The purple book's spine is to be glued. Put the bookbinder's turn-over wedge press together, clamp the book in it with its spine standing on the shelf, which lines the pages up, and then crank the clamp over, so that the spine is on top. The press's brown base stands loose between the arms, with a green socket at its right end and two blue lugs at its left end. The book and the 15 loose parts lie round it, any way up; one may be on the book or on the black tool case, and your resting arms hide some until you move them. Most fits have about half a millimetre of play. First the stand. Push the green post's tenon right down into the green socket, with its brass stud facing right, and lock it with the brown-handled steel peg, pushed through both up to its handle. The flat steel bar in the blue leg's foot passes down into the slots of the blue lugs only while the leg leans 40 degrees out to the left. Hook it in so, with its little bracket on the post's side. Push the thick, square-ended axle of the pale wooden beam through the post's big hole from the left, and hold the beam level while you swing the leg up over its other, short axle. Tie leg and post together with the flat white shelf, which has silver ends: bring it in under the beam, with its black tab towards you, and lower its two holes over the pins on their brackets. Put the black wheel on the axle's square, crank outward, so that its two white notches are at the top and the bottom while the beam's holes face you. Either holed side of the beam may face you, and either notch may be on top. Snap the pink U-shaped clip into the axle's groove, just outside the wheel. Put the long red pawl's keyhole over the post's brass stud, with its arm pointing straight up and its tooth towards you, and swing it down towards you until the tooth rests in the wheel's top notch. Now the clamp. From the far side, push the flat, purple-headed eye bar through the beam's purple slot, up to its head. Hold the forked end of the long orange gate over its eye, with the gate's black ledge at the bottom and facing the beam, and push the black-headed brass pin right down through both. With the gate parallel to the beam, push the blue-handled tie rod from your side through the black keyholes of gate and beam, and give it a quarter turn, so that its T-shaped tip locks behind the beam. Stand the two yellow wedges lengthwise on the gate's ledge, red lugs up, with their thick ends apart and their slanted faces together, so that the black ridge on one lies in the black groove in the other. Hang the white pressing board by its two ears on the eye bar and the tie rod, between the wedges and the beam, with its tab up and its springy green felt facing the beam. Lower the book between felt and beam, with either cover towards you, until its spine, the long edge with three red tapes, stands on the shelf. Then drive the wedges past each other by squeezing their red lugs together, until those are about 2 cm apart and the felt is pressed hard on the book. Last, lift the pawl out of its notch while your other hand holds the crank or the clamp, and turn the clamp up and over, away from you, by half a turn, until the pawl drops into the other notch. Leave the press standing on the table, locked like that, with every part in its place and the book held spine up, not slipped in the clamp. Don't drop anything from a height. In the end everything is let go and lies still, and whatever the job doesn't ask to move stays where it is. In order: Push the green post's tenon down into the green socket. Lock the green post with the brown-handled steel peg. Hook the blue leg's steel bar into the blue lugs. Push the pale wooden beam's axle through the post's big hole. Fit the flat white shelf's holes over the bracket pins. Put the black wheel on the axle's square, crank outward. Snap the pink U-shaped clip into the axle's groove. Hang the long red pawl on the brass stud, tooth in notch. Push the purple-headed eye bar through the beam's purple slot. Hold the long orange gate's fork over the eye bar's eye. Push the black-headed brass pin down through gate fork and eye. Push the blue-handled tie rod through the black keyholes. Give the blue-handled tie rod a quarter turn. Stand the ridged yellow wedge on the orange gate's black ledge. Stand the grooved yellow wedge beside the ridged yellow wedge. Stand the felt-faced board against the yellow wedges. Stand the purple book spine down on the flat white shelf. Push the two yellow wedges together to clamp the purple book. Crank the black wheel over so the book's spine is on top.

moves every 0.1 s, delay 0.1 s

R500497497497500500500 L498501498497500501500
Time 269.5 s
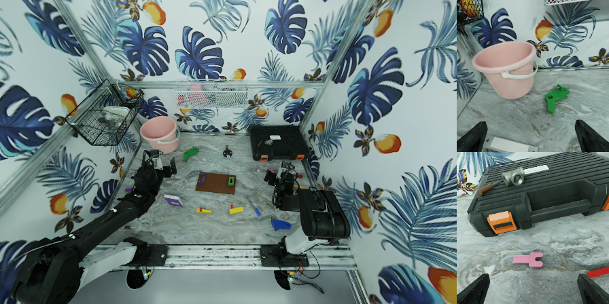C552 R568688363509542590598514484094 L419650359493523597600508505094

R499494494494499499500 L497502496494500501500
R499486488487498499500 L493503492488500503500
R498478484482497498500 L489500490484500503500
R497476480477496497500 L486497488481500503500
R496485473471495497500 L487501486478500503500
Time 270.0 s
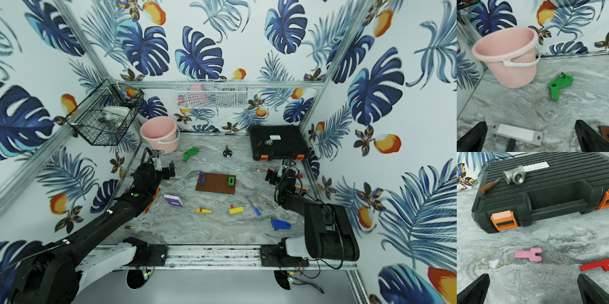C552 R568679361509550586598511484094 L415652357490537592599513505094

R495497466466494498500 L487509482474501503500
R495500461464494498500 L488513480472501503500
R495498459465494499500 L487513479471501502500
R495492458466493499500 L488515479471501501500
R495488458467493499500 L488516478471501499500
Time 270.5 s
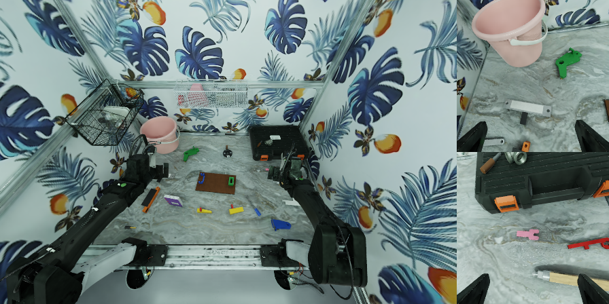C552 R567672353506577564599503487094 L410653352488562577599517502094

R494486458467492500500 L488516476471501498500
R494489458466493500500 L488514476471501497500
R494491456465493501500 L489511476472501496500
R494490455466493501500 L490510476473501495500
R495488457469493502500 L492509477475501494500
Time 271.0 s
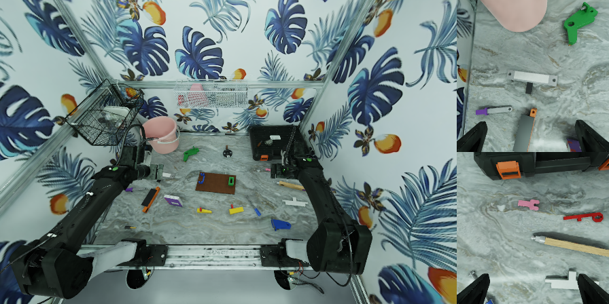C552 R566664344503593535600499493094 L404657346488584552599514499094

R496491462475494502500 L495507480480501494500
R496496470482495502500 L496506481481501494500
R496500477488497501500 L496504482482500494500
R497500485492498501500 L495502484483500494500
R498499491495498501500 L498501487488500495500
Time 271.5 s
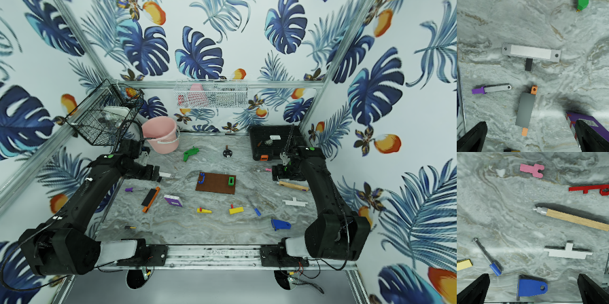C552 R565662336501599517600499498094 L400660341493595531600508499094

R499498494496499501500 L499501487489500495500
R499497496497499501500 L499500488489500495500
R498497497 L496500490489499495500
R498499497 L496500490488499494500
R499500498 L498500489490499495500
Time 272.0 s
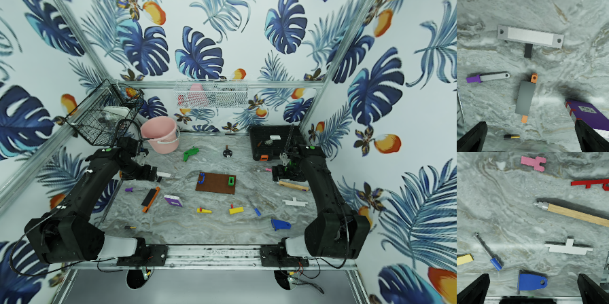C552 R565661335500599514600500499094 L398662338496598519600504500094

L500498492493500496500
L502497493496501497500
L502496496497501498500
L501496498
L501496499
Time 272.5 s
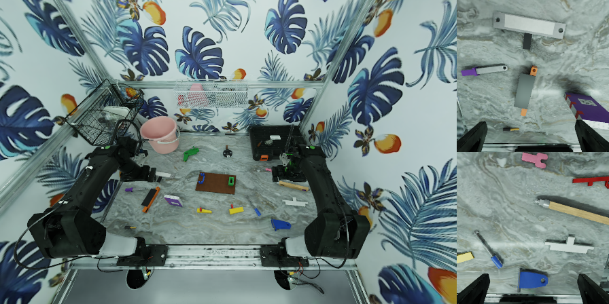C552 R565661335500599513600500499094 L398662336498599514600502500094

L501496498
L501497498
L500499498
hold
hold
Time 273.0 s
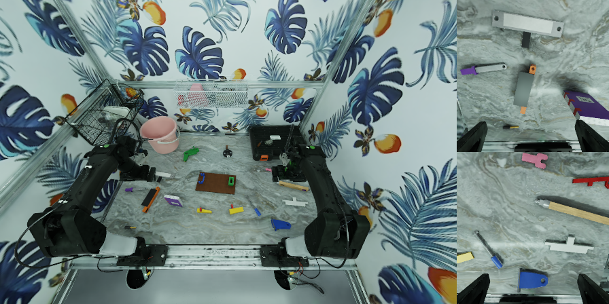C552 R565661335500599513600500499094 L398661335500599512600500499094

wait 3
L504503508503500500500
L509506515505500500500
L514512528508501500489
L519517536510501500489
L520520539511500500493
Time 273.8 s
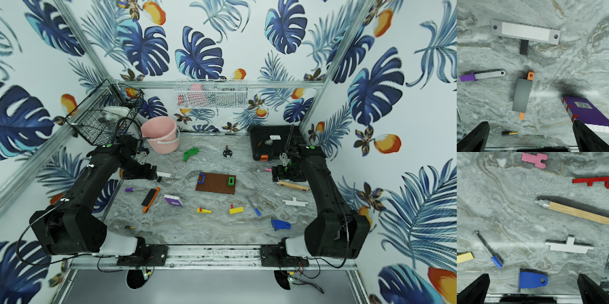C552 R565661335500599514600500499094 L401663341500598518600500497083

L520522540512499499491
L519520542513498499491
L519520544514498499495
L520520545514498499491
L520520545515499499492
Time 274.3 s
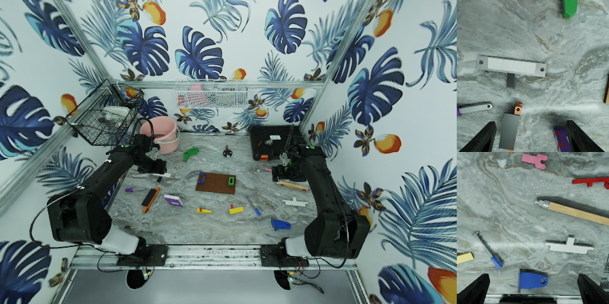C552 R565661335500599514600500499094 L409670355502595530600499496071

L520519545515499499500
L520518546515499499492
L520517546516498498491
L520517546516498498495
L519516546516498498491
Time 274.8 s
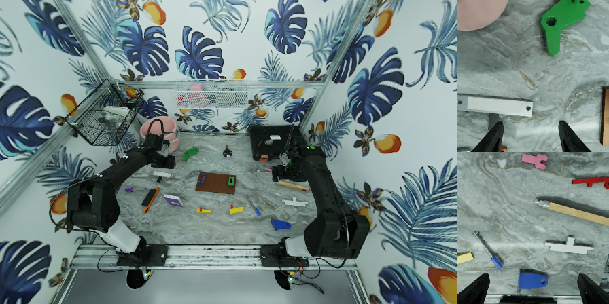C552 R565661335500599514600500499094 L417678371506590543600496494058

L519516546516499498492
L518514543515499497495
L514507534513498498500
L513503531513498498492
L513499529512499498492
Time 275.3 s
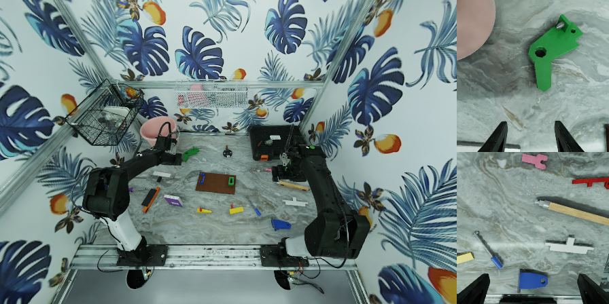C552 R565661335500599514600500499094 L423685383509585553600494493047

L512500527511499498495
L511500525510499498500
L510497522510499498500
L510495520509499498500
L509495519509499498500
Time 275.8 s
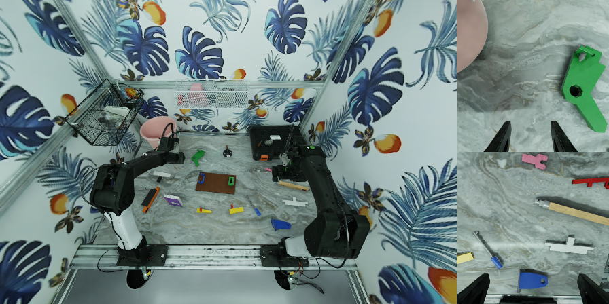C552 R565661335500599514600500499094 L425688389511581558599493492043

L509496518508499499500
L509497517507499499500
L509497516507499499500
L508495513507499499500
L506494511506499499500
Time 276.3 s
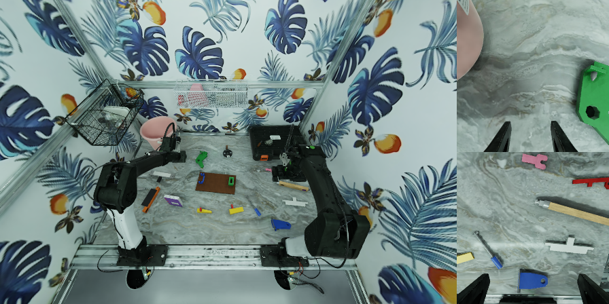C552 R565661335500599514600500499094 L427689392512579561599492491043

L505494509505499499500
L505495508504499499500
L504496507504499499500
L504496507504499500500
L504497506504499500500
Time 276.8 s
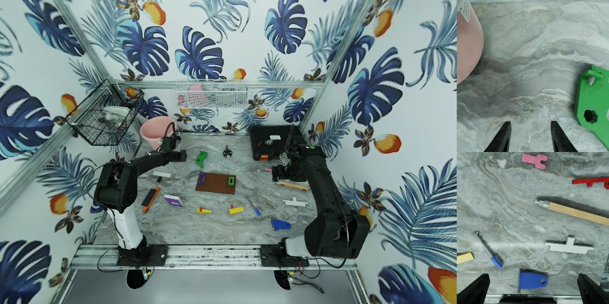C552 R565661335500599514600500499094 L427688393512577562599491491043

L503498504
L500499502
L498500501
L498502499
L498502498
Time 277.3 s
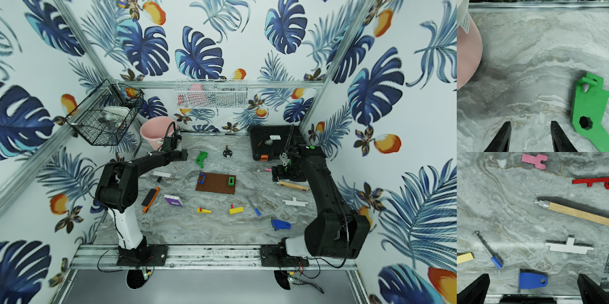C552 R565661335500599514600500499094 L429687395512575565599492491043

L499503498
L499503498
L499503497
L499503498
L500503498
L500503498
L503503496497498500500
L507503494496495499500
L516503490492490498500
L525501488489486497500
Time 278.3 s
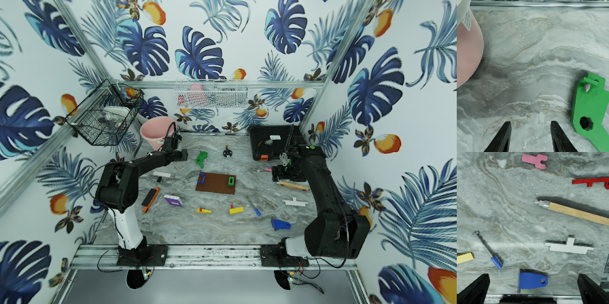C552 R565661335500599514600500499094 L430688393510577563599491495043

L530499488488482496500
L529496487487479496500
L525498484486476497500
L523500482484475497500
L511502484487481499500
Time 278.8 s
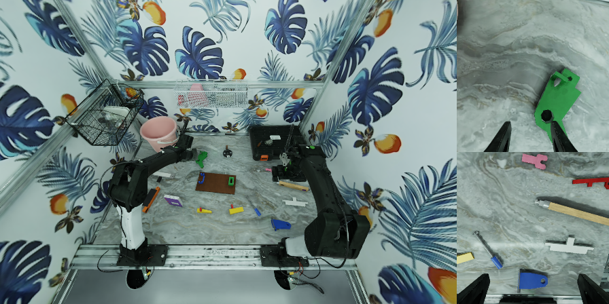C552 R565661335500599514600500499094 L445687390503584554598486517042

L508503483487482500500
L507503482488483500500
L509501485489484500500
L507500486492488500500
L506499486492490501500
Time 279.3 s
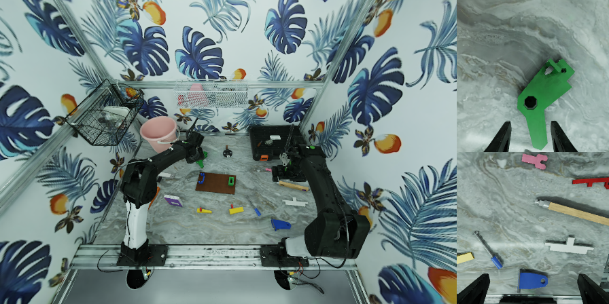C552 R565661335500599514600500499094 L452688387497590544593486535042

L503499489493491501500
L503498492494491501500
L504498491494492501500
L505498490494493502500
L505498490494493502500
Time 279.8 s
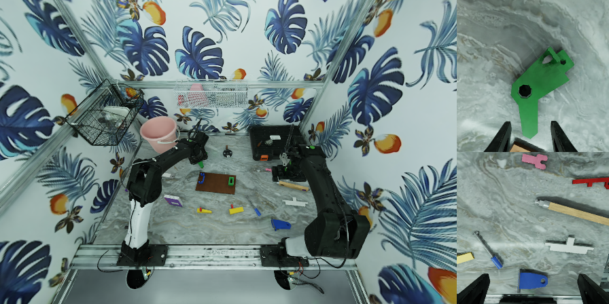C552 R565661335500599514600500499094 L455688385494592538589487544042

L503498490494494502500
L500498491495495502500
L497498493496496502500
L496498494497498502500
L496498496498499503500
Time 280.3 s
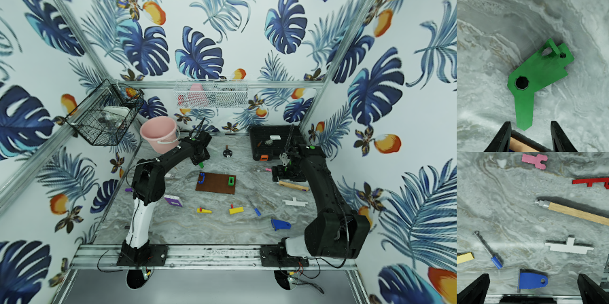C552 R565661335500599514600500499094 L456688383493593535587489548042

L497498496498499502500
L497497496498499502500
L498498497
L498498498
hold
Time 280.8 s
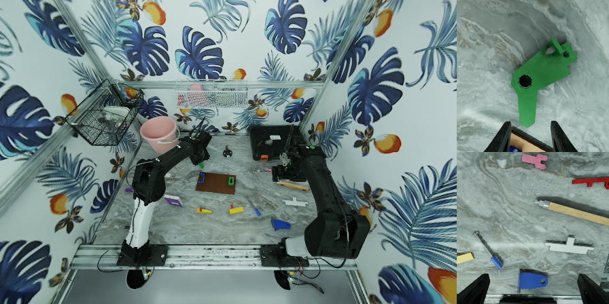C552 R565661335500599514600500499094 L456687383491594533586490549042

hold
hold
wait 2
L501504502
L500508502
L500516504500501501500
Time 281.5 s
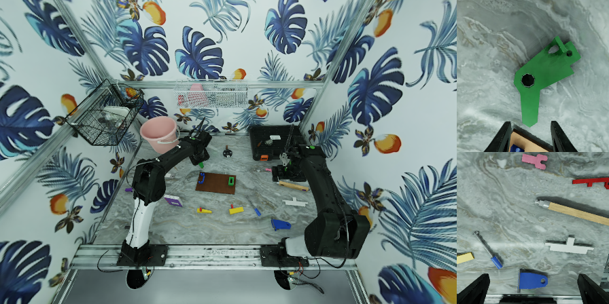C552 R565661335500599514600500499094 L455688382490594533586492550042

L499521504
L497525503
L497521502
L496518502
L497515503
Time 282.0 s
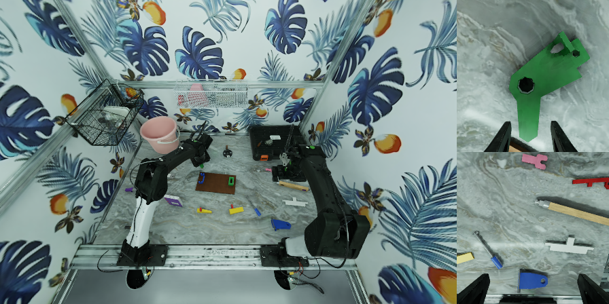C552 R565661335500599514600500499094 L456694383490594533586492550042

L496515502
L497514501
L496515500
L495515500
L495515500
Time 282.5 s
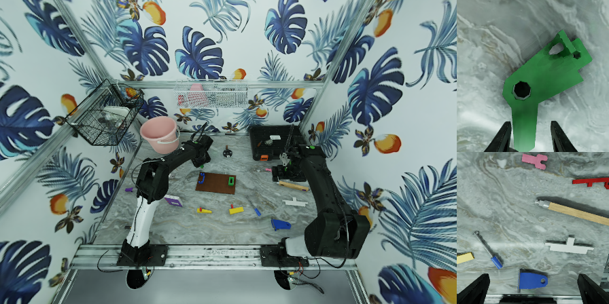C552 R565661335500599514600500499094 L456696384491594534587491549042

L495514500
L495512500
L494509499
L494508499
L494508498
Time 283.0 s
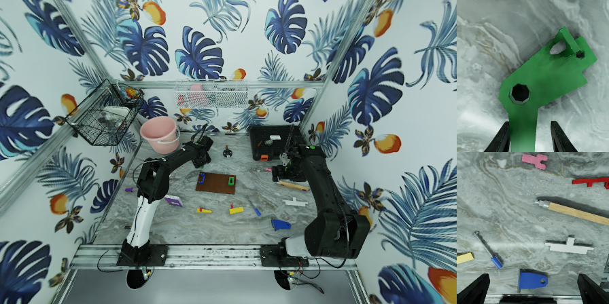C552 R565661335500599514600500499094 L456698384491594534587491549042

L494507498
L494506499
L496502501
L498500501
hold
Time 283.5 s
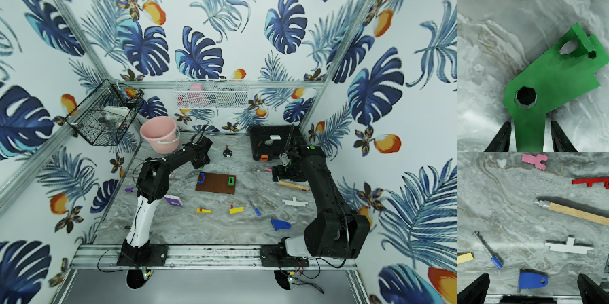C552 R565661335500599514600500499094 L455700384490594533587492549042

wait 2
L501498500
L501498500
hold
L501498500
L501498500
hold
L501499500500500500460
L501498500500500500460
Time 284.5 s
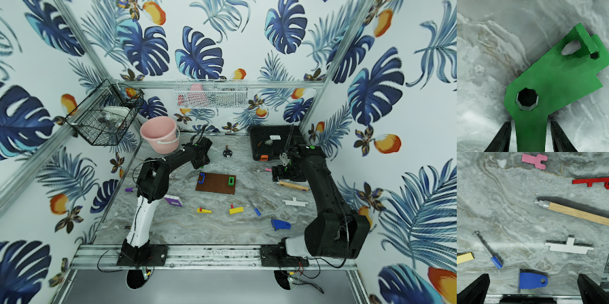C552 R565661335500599514600500499094 L455700384490594533587492549027

L501499500500500500473
L501499500500500500473
L501498500500500500473
hold
hold
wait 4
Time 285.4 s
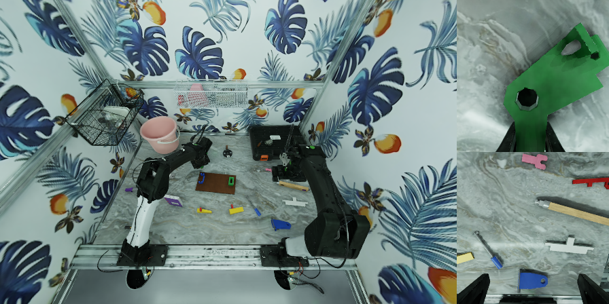C552 R565661335500599514600500499094 L454700384489594532587493549027

L501499502
L501499502
L501499502
L501500502
L501500502
L501500502
hold
R491499500502497499494 L501493501
R483497500504494498494 L500487501
R470494501507490497483 L501479499501501500490
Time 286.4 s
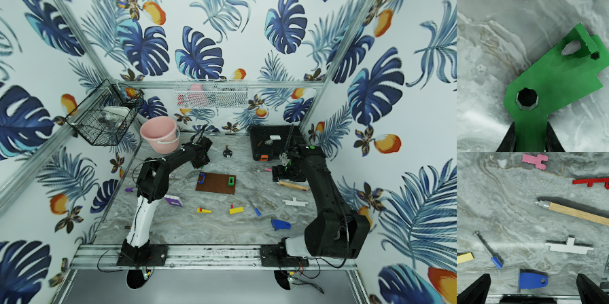C552 R563661335500599514600500502089 L455699384490594533587493549027

R462491500509489496487 L501473497500502500490
R463491499510490496493 L501471494500503500490
R463491500510491496489 L506470492502509499490
R464492501511491496489 L512471490504515498490
R474494502509494497494 L512473490504515497490
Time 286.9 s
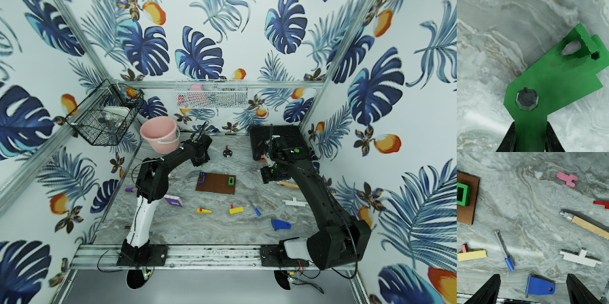C552 R546658336500597524598495521065 L455694384491594533589493544027

R476494502509494497492 L517476491506519496490
R475493503509494497492 L520479492508522495490
R467491502511492496486 L522481491509526495490
R461490503512490496490 L526478492510528493490
R475491504510495497494 L529475495512529492490
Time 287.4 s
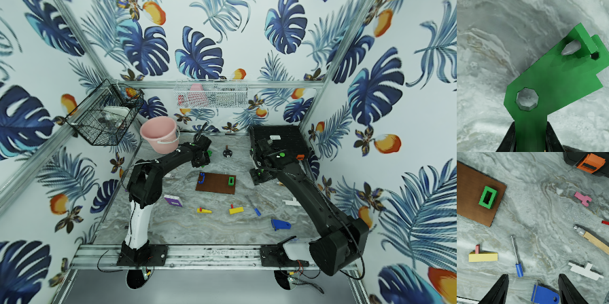C552 R532656335499594533593489534049 L460691380502592538597489521027

R490493506508499499500 L530474496513530492490
R501494507505502500500 L530474495513530492490
R503495506504503500500 L530474494514530492490
R503495505504503500500 L530474494515530493490
R502495504504502500500 L530474493516530493490
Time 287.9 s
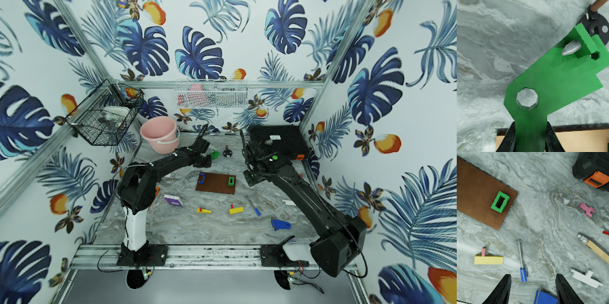C552 R529655336500593536592486536048 L467688377520588543598483488027

R501496504503502500500 L530472494517530493490
R501497502 L530472493518529493490
R501497501 L530471493520529493490
R500498500 L530470493521528493490
R500498500 L530469493522528493490
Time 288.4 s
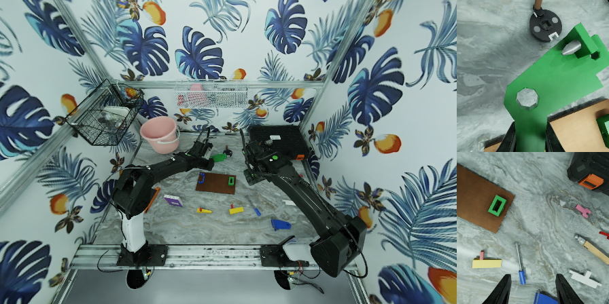C552 R529654337500592538593485534048 L474686374537581546589485456027

L530468494523528493490
L529467493523528493490
L529467492523528493490
L524469494519522493490
L523469493518520493490
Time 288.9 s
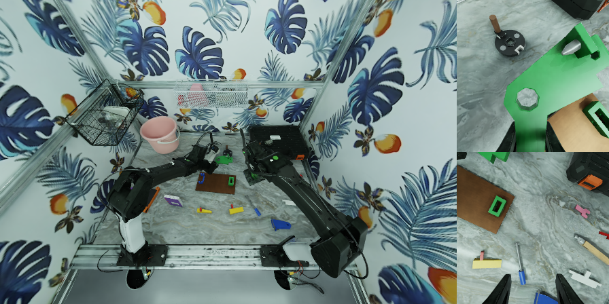C552 R529654337500592539593485534048 L481683372551571548573493432027

L521470493517519493490
L520471491517519494490
L517473492514515494490
L516473492513514494490
L516473491514514493490
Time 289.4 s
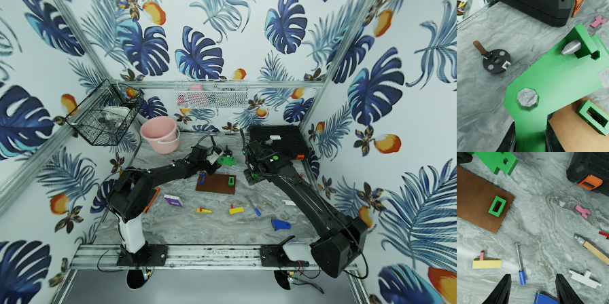C552 R529654337500592539593485534048 L485681372559565547562501421027

L517473490514515493490
L517473489515516494490
L515473491513513494490
L512475492510510494490
L510477493508508494490
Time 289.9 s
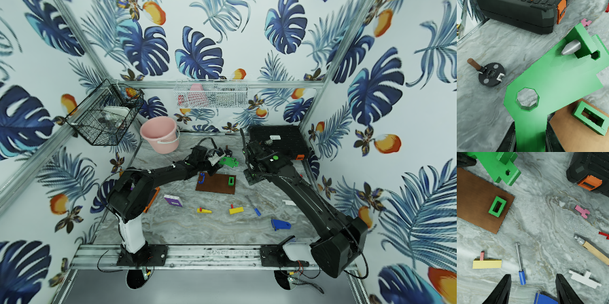C552 R529654337500592539593485534048 L488680371565561546553508416027

L508478493506506494490
L508479493506506494490
L507479493505505494490
L507481494505505495490
L505485497503503496490
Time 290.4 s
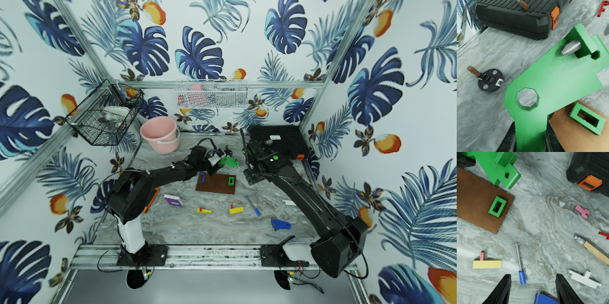C552 R529654337500592539593485534048 L489676370568557546550510414027

L503493498502502498490
hold
L499505499
L499504500
L499503501
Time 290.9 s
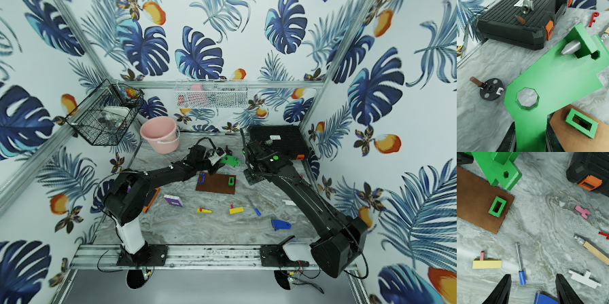C552 R529654337500592539593485534048 L490674369571554546548511413027

L499503501
L499502500
L499503501
L499502500
L499503500
L499503500
L505500498505505500490
L510497496511510500490
L515495493517515500490
L518493492520517499490
L520493491522518498490
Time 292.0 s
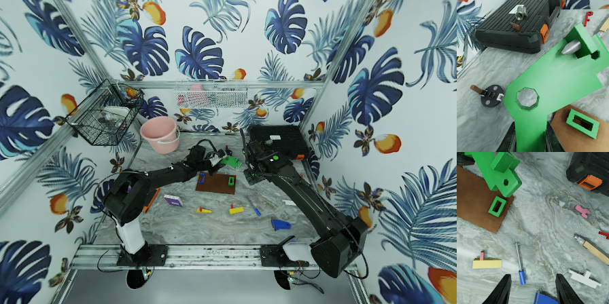C552 R529654337500592539593485534048 L493672368575549544539521410027

L520493492523518498490
L520494492524518498490
L520496492524518498490
L520498492524518499490
L520498491524518499490
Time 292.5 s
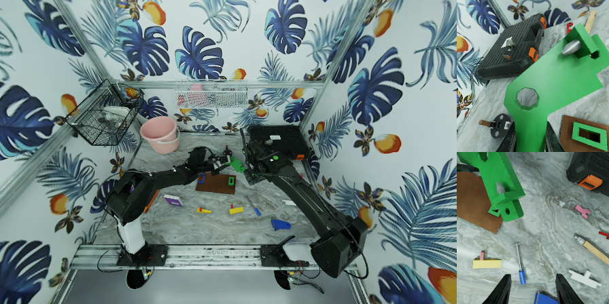C552 R529654337500592539593485534048 L500668365585535540521546414027

L520498490524518498490
L519496490524518498490
L519496491525517498490
L519495491525516497490
L520493492526516497490
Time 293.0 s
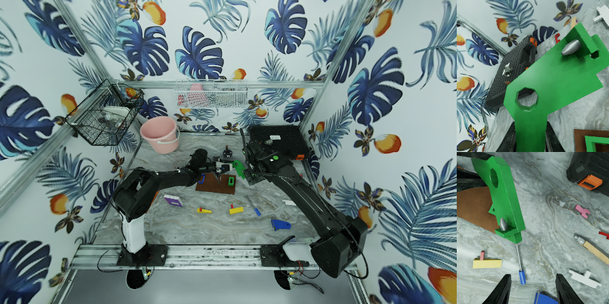C552 R529654337500592539593485534048 L506667362592525530505569428027

L520490493527515496490
L520488494528514495490
L520487494528513494490
L519489493528513495490
L519491493527512495490
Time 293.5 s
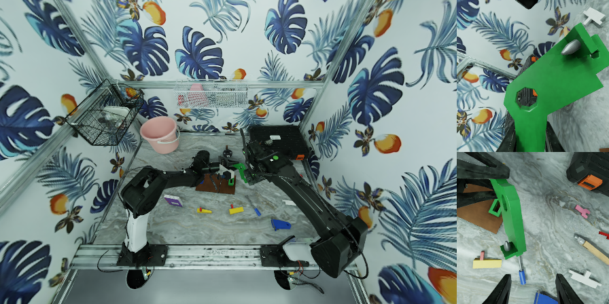C552 R529654337500592539593485534048 L512663359597513520498588452027

L518491493527512495490
L518492494527511494490
L518493494527511494490
L518495493527511495490
L516495494525510495490
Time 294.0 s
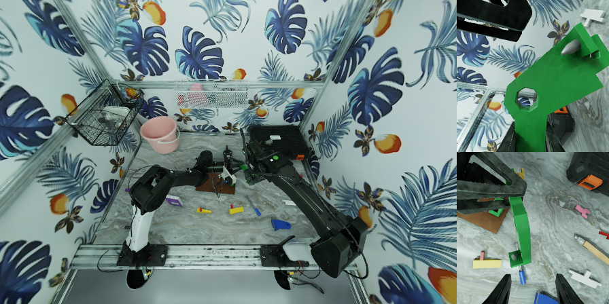C552 R529654337500592539593485534048 L519659356600502508499599484027

L514496494522509496490
L512499496519508497490
L509503498512505498490
L508504498511504499490
L509505498510504499490
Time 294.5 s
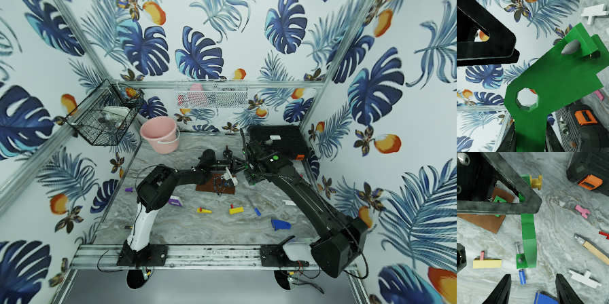C552 R529654337500592539593485534048 L522656354600496499504600507027

L510504499512505498490
L511505500511505498490
L508507500507503500490
L505509501503502501490
L503509502
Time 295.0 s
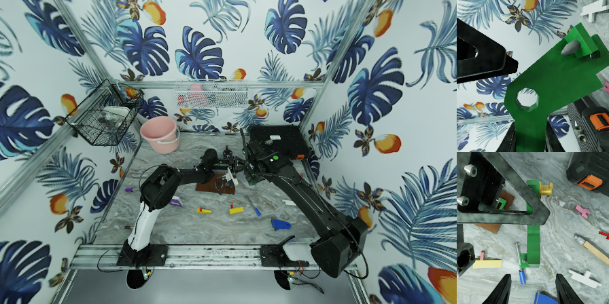C552 R529654337500592539593485534048 L524655352600494492507598521027

L503508503
L503508504
L503508505497499501490
L503509504497499501490
L502509503497499501490
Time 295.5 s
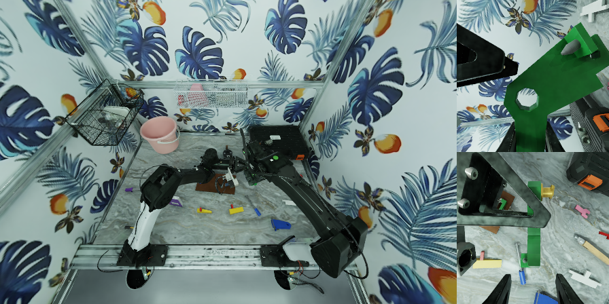C552 R529654337500592539593485534048 L525655352599494491507597522027

L501506502497499501490
hold
hold
L500498501
hold
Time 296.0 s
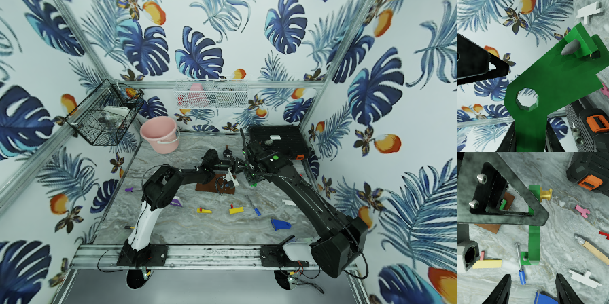C552 R529654337500592539593485534048 L525657353600495492506598519027

L500498501
L501498501
hold
hold
hold
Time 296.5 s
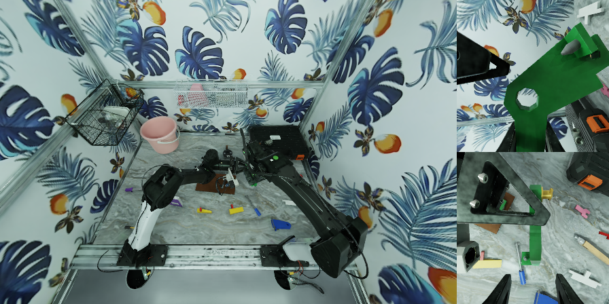C552 R529654337500592539593485534048 L525657353600495492506598519027

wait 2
R501505503501499500500
R503510507
R503514509501499499500
R502517508
R499515506
R499515505
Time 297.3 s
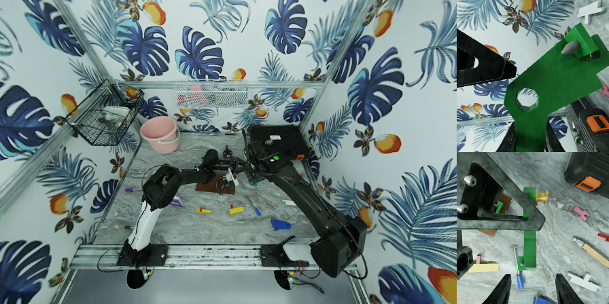C552 R530656339500592540593485534048 L525657353600495492506598519027

R499515505
R499516505
R499517505
R499517505
R500515503
